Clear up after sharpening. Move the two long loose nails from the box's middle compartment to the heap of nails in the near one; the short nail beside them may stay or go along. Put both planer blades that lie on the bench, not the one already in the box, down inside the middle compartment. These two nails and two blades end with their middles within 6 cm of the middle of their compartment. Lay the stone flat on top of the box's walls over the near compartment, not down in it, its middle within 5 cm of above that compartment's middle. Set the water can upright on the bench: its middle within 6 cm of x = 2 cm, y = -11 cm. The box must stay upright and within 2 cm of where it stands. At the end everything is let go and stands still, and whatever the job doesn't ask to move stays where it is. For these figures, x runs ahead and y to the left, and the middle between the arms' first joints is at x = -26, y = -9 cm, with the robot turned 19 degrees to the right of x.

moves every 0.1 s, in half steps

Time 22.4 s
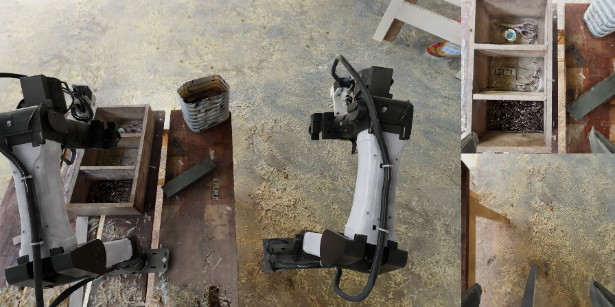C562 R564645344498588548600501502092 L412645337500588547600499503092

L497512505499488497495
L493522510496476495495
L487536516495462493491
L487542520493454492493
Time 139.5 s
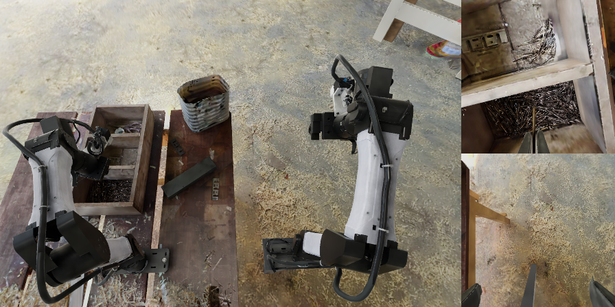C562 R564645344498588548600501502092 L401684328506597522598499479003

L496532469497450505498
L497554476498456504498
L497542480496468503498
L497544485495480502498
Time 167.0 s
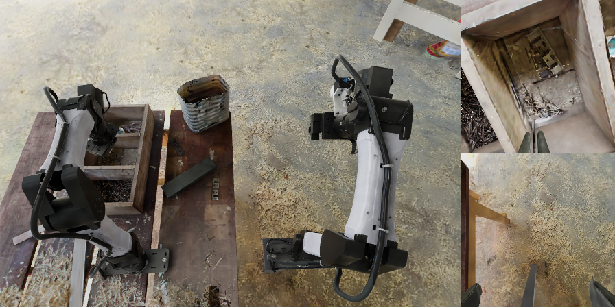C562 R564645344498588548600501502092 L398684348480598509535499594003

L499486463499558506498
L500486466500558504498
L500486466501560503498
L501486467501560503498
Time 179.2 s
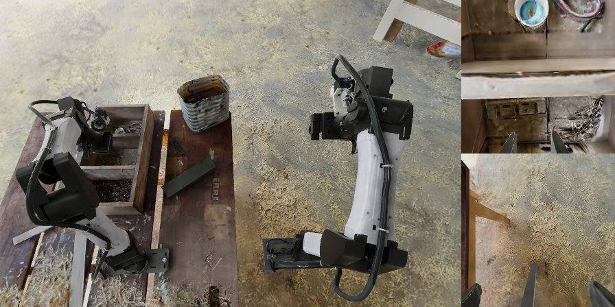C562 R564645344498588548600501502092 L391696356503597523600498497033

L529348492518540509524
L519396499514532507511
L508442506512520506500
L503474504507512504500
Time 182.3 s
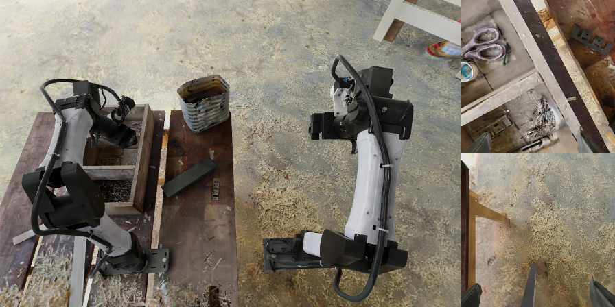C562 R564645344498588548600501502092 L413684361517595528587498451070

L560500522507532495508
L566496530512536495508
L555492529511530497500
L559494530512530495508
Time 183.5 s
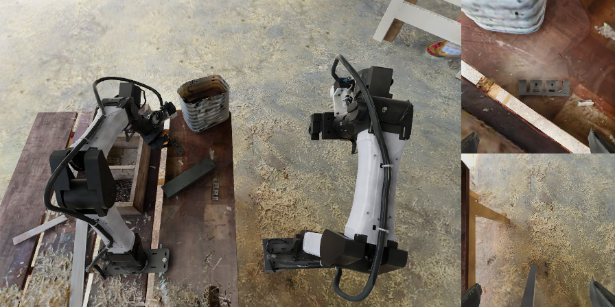C562 R564645344498588548600501502092 L439696370534591525559500419090

L531566501499506497500
L529562497495504497500
L517538498
L514530498
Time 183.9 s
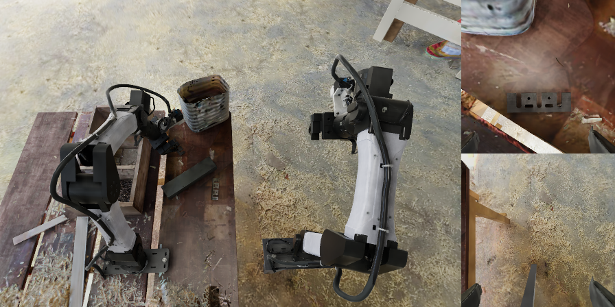C562 R564645344498588548600501502092 L443704371535591523556499417090

L512528499
L513532498
L512532495
L511528497
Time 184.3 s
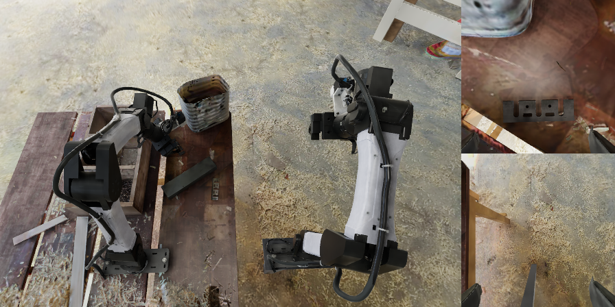C562 R564645344498588548600501502092 L444708371535591524556500417090

L509524496
L508524497
L508524497
L506522497
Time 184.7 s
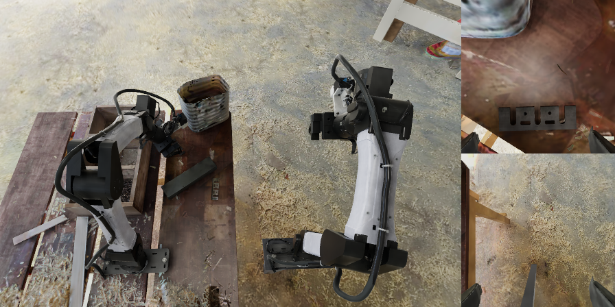C562 R564645344498588548600501502092 L445711371536590523556500417090

L505516496
L503510495
L502508496
L502508496
L504508497
L502508496
L502508496
L502508496
L502508496
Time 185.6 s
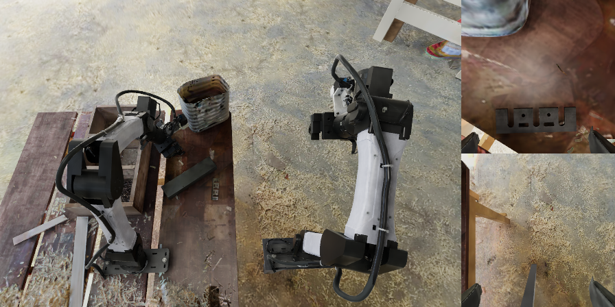C562 R564645344498588548600501502092 L445711371536591523556499417090

L502508496
L502506496
L501504498
hold
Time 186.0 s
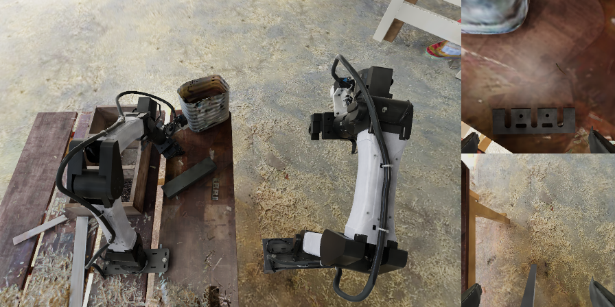C562 R564645344498588548600501502092 L445712371536591523557498418090

hold
L504508502
L504516505500496500500
L504522502
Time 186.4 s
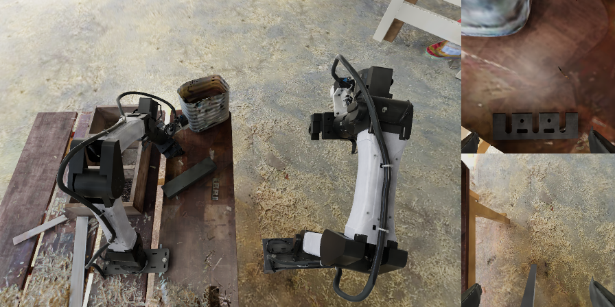C562 R564645344498588548600501502092 L446714372536590524557499418090

L499526497
L497526496
L497528496
L497524496496500503500
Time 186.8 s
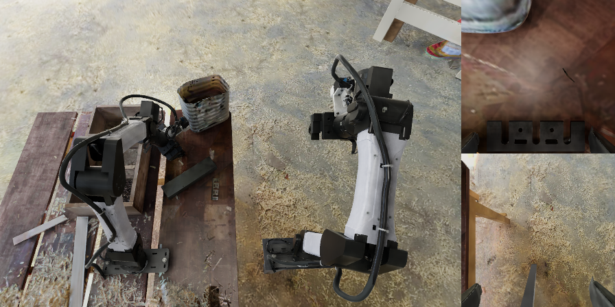C562 R564645344498588548600501502092 L446717372536590525558499419090

L497530489492500503500
L497530489492500503500
L495528488492500503500
L495528488491500504495
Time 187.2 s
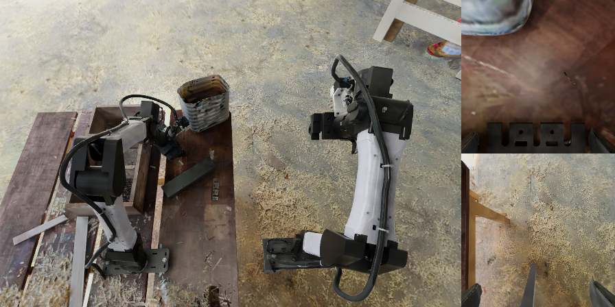C562 R564645344498588548600501502092 L447717372537590525558499419089

L495528488491500504495
L493530487491500504490
L493528487491500504490
L493528487491500504490
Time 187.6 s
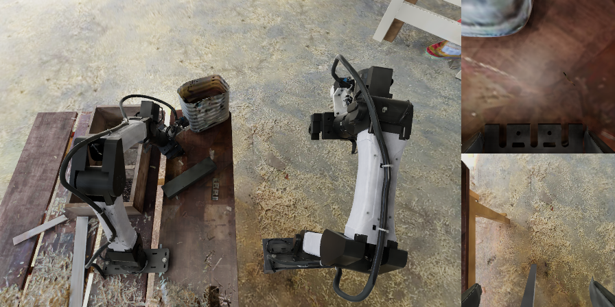C562 R564645344498588548600501502092 L447717373537589526558499419082

L493528487491500504495
L493528487491500504495
L494512490494500503495
L493496492497500505505
L494472499502500505500
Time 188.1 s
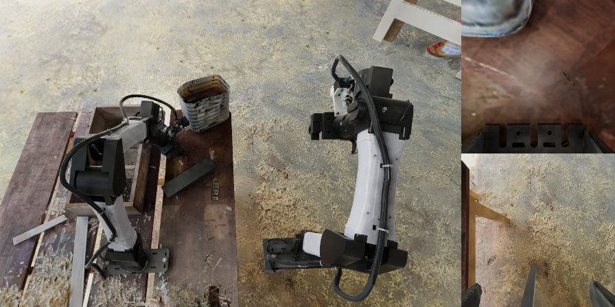C562 R564645344498588548600501502092 L447717372537589525558499419082

L495446506507500504500
L495422513510500503500
L496400525517500502500
L488364528521500504500
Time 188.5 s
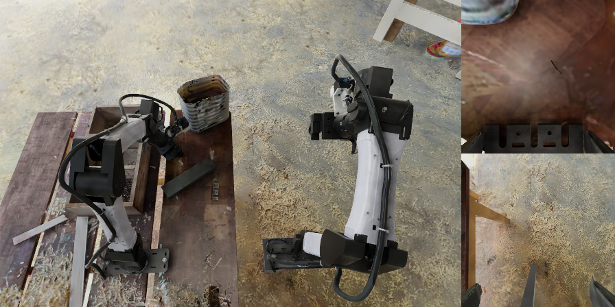C562 R564645344498588548600501502092 L446714369536592519558494419082

L481332528523500503500
L483354532528500503500
L474360529528502503500
L459366510517500507500
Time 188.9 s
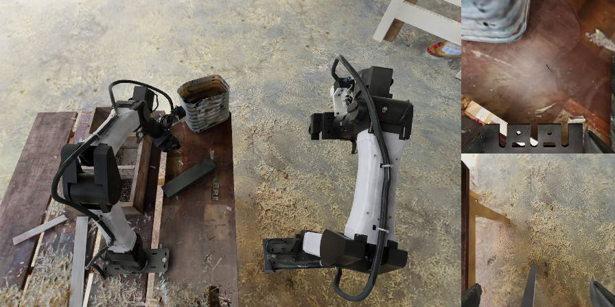C562 R564645344498588548600501502092 L445699369535592518558494419082

L460396511517500507500
L474424520522502505500
L485452512516502504500
L488464510512502502500
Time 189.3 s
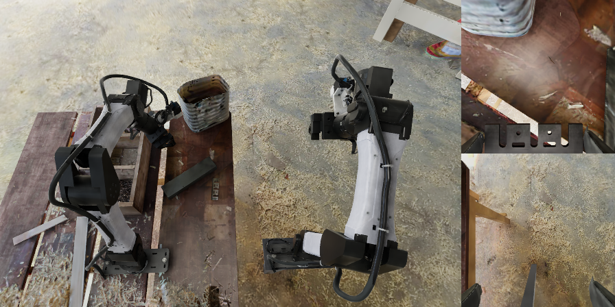C562 R564645344498588548600501502092 L442694369533592519559496419082

L488468510510502503500
L487474507508502502500
L487480507508502502500
L489482508506502501500
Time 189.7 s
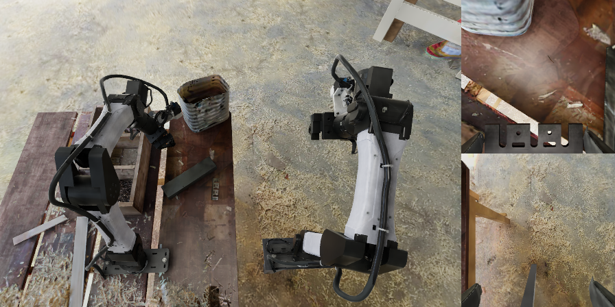C562 R564645344498588548600501502092 L442694369533592519558496419082

L487482507506500501500
L487482507506500501500
L487480507508500502500
L489480508508500502500
L489480508506500501500
L489480508506500501500
L489480508508500502500
L489480508508500502500
L489480508506500501500
L489480508508500502500
L489480508508500502500
L489480508506500501500
L489480508506500501500
L469446504512488502500
L449412498517476502500
L428404487514460503500
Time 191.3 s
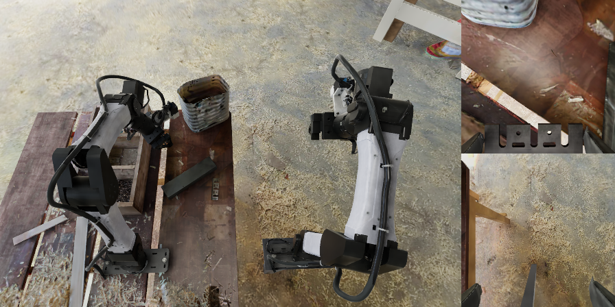C562 R564645344498588548600501502092 L438692367532593520563495422082

L418402480514452503500
L415418476512448504500
L414440471507446504500
L416456467504444505500
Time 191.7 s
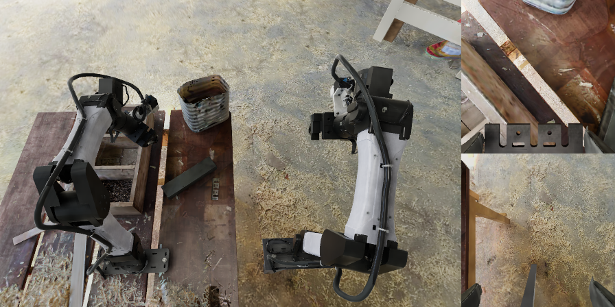C562 R564645344498588548600501502092 L426685364524593528580497441082

L414462466504442505500
L413464468506442505500
L412466470506442505500
L411470472508442506500
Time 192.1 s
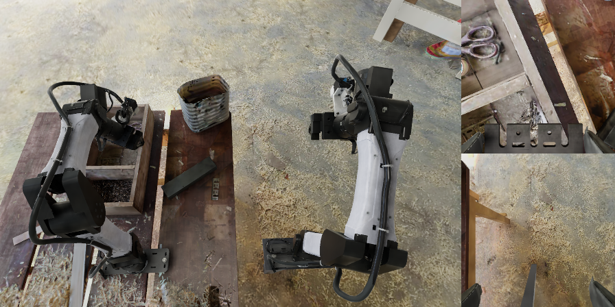C562 R564645344498588548600501502092 L414685359514594531594497466082

L411472472508444506500
L417492477505446507500
L422510484505450507500
L441510487503462506500
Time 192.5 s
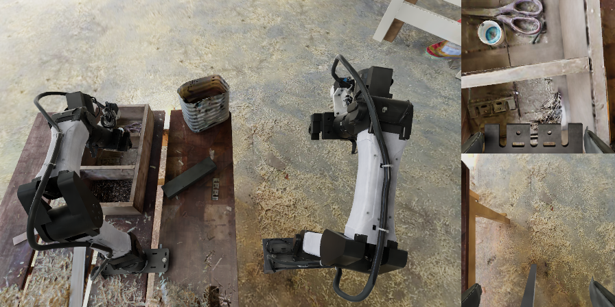C562 R564645344498588548600501502092 L402689356505595532600498491082

L457524496503474504500
L469540507503482504500
L475560509499486502500
L480566508496490503500
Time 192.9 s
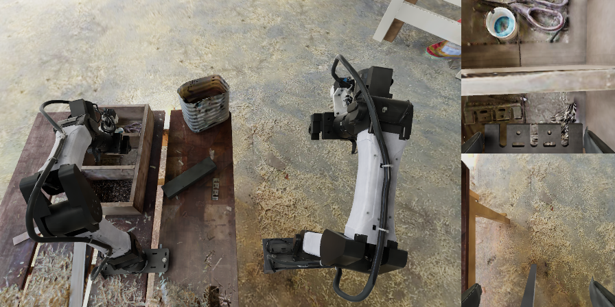C562 R564645344498588548600501502092 L399698358502595532600498498082

L482552509500492504500
L484538510503494504500
L486526509503496504500
L488520510503496504500
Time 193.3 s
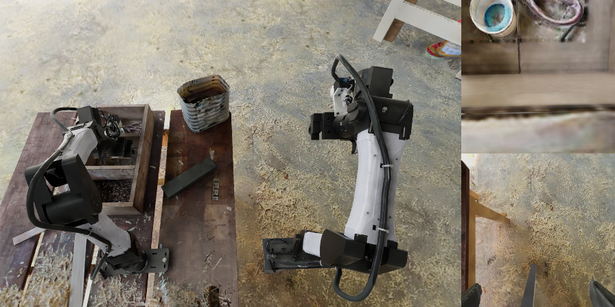C562 R564645344498588548600501502092 L398707359502595531600498500082

L489514508503496504500
L489508508503496504500
L490504506503496504500
L489502508504496505500
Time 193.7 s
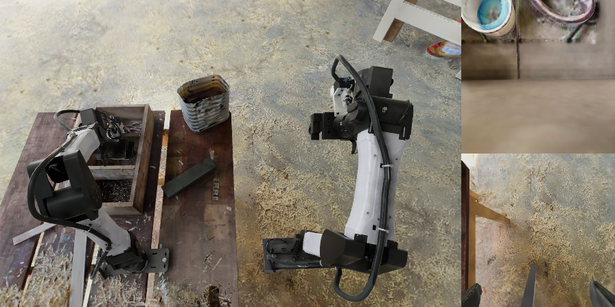C562 R564645344498588548600501502092 L398711360502595531600498501082

L489502508504498505500
L489504508504498505500
L490500506
L491494504
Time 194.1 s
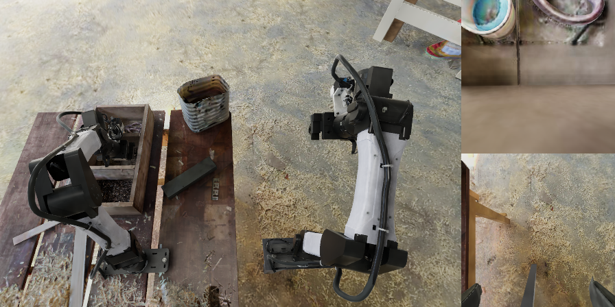C562 R564645344498588548600501502092 L398713361502595531600498501082

L492490503
L492490503
L492490503
L492490503
L492490503
L492490503
L492490503
L493490501
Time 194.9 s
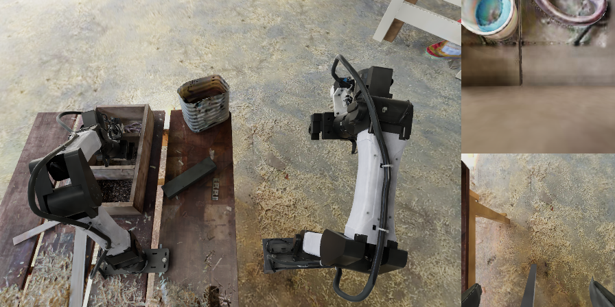C562 R564645344498588548600501502092 L397713361501595532600499501082

L495490502
L496490503
L496490503
L496490503
L496490503
L496490503502498501514
L496490503502498501511
L496490503502500501507
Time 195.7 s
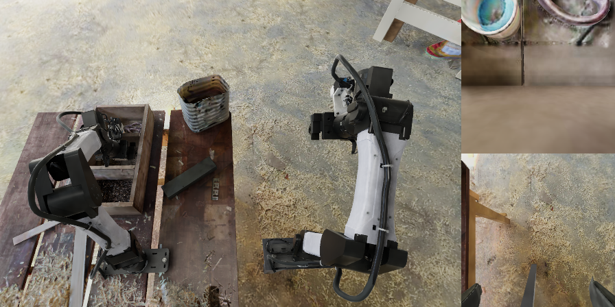C562 R564645344498588548600501502092 L397714361500595532600499502091

L496490503
L496490503
L498490504
L496442503509500505500
L494394503515500506500
L496352495517500507500
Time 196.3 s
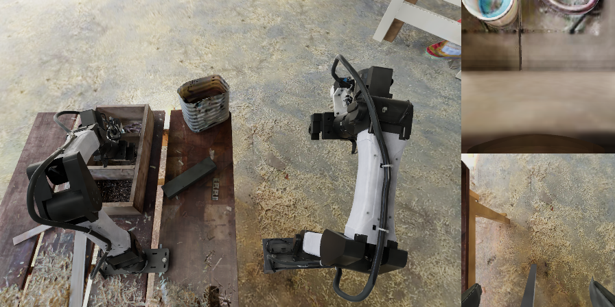C562 R564645344498588548600501502092 L398708358501595530600499502091

L496330495519502507500
L514342487517512507500
L532360478515520506500
L553408476509534505500
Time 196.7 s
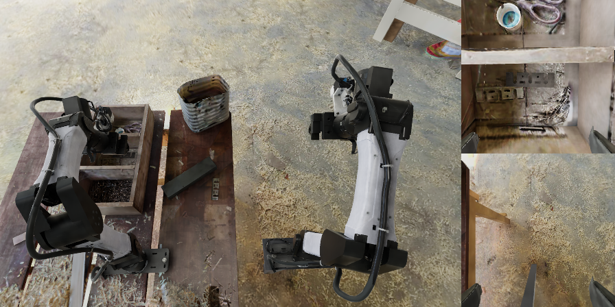C562 R564645344498588548600501502092 L401687352500595532600501498091

L570446478507546504500
L556470488505538503500
L558482488504540502500
L568492481502546501500
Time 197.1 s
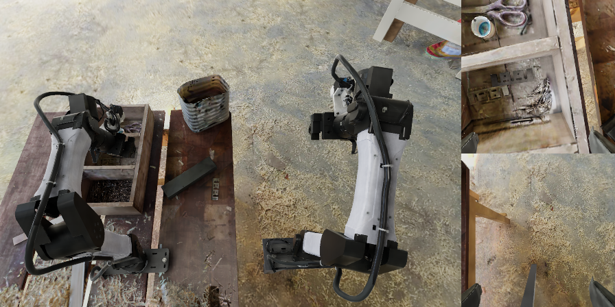C562 R564645344498588548600501502092 L410683350504594533598503480091

L584496474500554500500
L586494473501556498500
L586492473501556498500
L586494473503556499500
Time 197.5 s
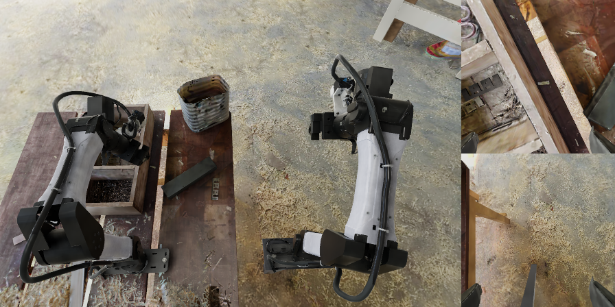C562 R564645344498588548600501502092 L423683346512595529589503454091

L587496471503558499500
L585494470500558500500
L585494472500556500500
L584494474501556498500
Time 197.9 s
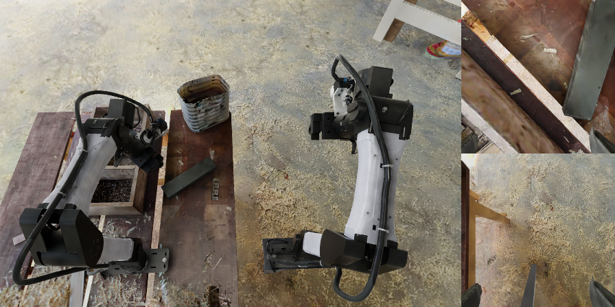C562 R564645344498588548600501502092 L436683342518596523572503431091

L584494476501556498500
L585494479499556497500
L586496482499556497500
L587498484498554499500
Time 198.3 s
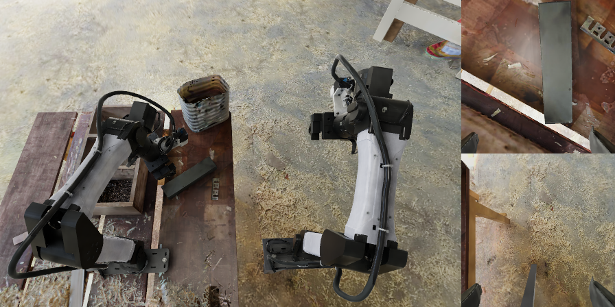C562 R564645344498588548600501502092 L449685338523596515550502414091

L588494487499554497500
L589490485500554496500
L589496485502554496500
L591502482501554498500
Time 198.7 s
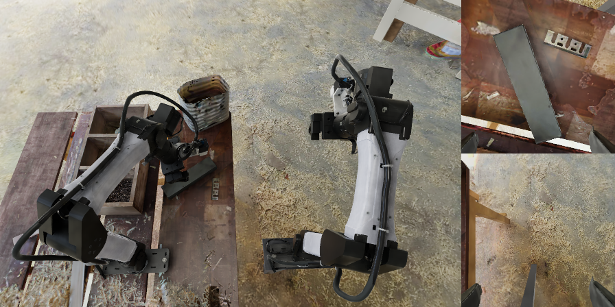C562 R564645344498588548600501502092 L462686334524597507525501403091

L566500489501540498500
L557516489498532499500
L555532486498530499500
L562544480496530503500
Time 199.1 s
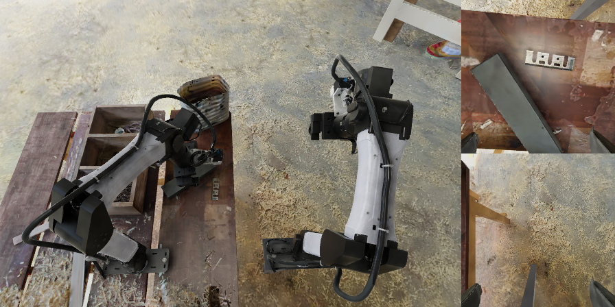C562 R564645344498588548600501502092 L472690332524597502508500400091

L550562477495524506500
L538574479494518508500
L527572483495512509500
L522562484495508509500
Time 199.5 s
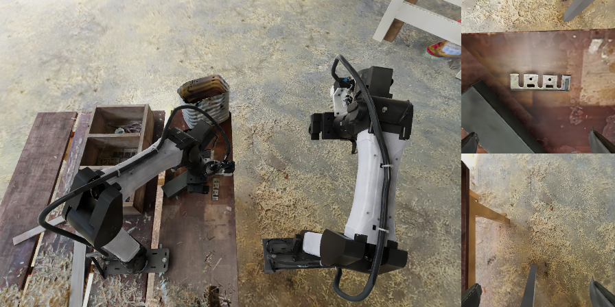C562 R564645344498588548600501502092 L479701329521598499498500400091

L513538489496504507500
L509534491496502507500
L508532493
L509536491497500505500
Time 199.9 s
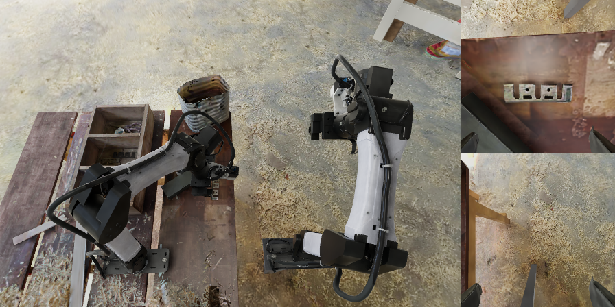C562 R564645344498588548600501502092 L481705329519598499496500400091

L506534489495498504500
L505528491495498504500
L505526491495500504500
L506526492
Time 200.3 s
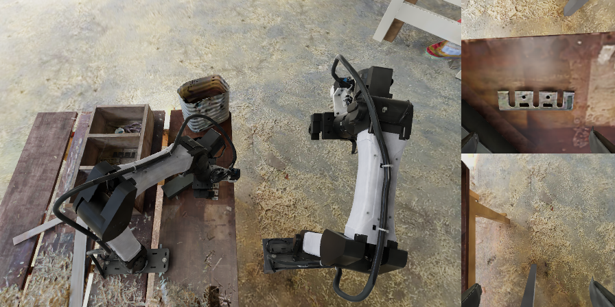C562 R564645344498588548600501502092 L481709328518598499497500400091

L506528492
L505524491495500504500
L502518492
L501512494
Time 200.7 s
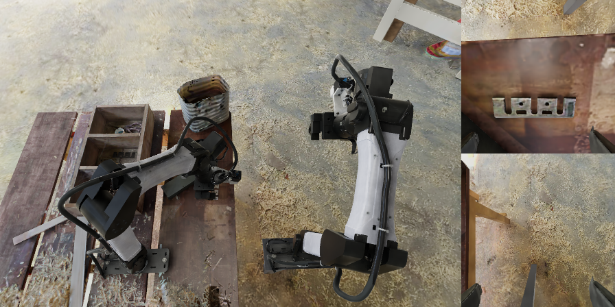C562 R564645344498588548600501502092 L482711328516599499497499400091

L501510494
L501508494
L503508495
L503508495
L503508495
L503508495
L503508495
L502506496
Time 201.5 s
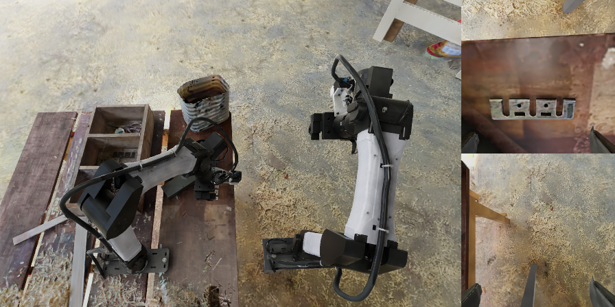C562 R564645344498588548600501502092 L482712328516599498497498400091

L502504496
hold
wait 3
L509510500
L519520503500498500500
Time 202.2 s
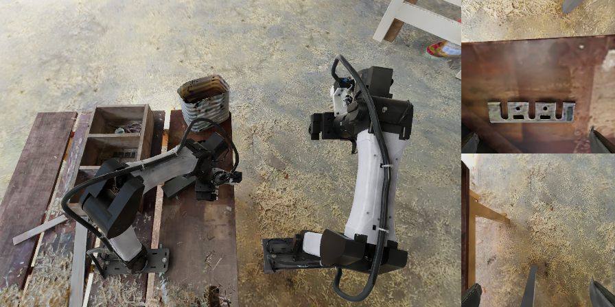C562 R564645344498588548600501502092 L483713328516599498496498400091

L515528501
L507526499
L498524499
L496526498
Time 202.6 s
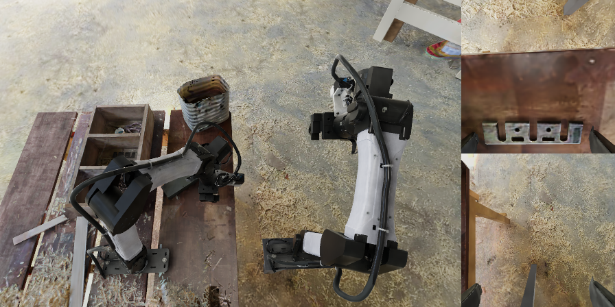C562 R564645344498588548600501502092 L485717328516599498497499400091

L496526495496498503500
L492526494495498504500
L492526494495498504500
L492526494495500504500
L492526494495500504495
L492526494495500504495
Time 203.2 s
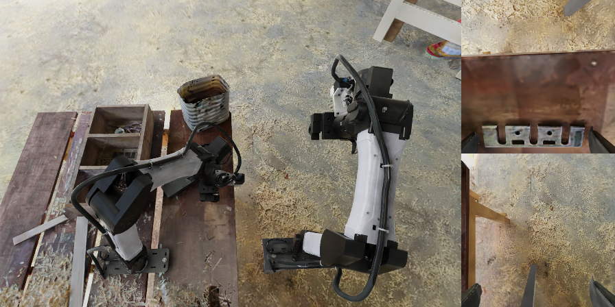C562 R564645344498588548600501502092 L485717328517599498497499400089

L492526494495500504490
L489526494495500506490
L488526494496500507490
L488526494496500507490
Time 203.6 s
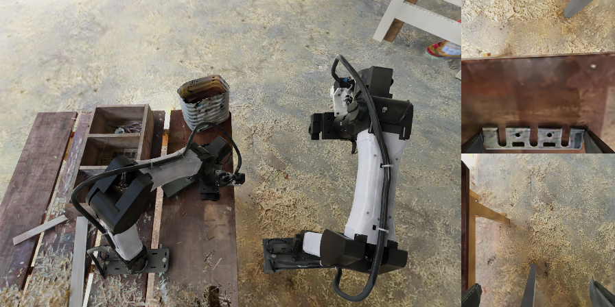C562 R564645344498588548600501502092 L485717328518598498497499400082

L488526494496500507495
L488526494496500507495
L488512496497500505495
L492498498501500503505
L498452508505500498500
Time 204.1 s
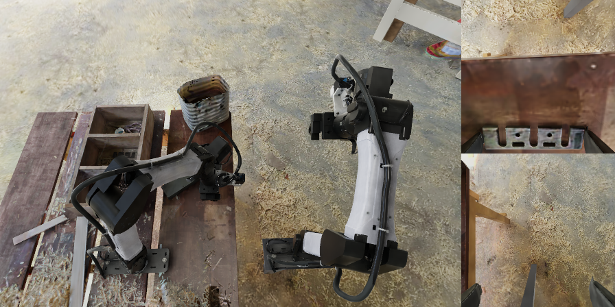C562 R564645344498588548600501502092 L485717328517598498497498400082

L505406516510500494500
L501368523514500487500
L503344538520500479500
L489346535519500476500
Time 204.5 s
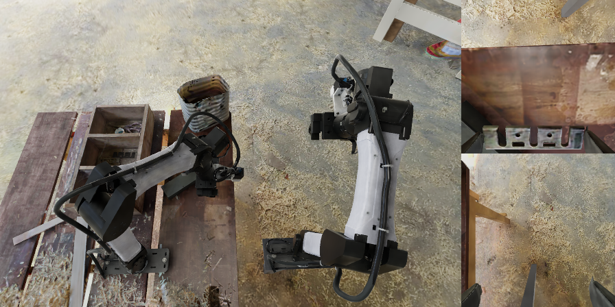C562 R564645344498588548600501502092 L483702328518598498498499400082

L473360531515502476500
L482410522509504482500
L496450516506506488500
L503478506502506492500
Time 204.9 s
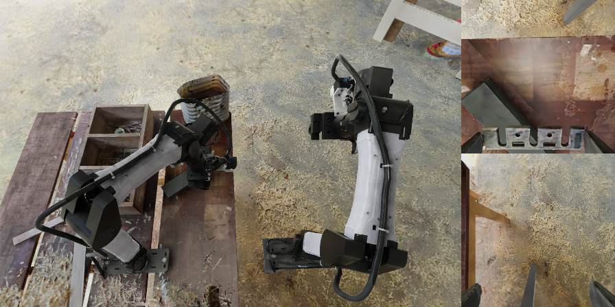C562 R564645344498588548600501502092 L479692329522598499499500400082

L502486505501504494500
L500492504500504496500
L498498504499502497500
L498502504496502498500
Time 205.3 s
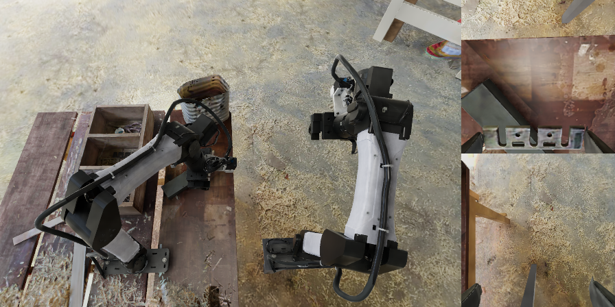C562 R564645344498588548600501502092 L479692329522598499498499400082

hold
L498498504
L498494504
L498492504
L498492504
L498492504
L498492504
L498492504
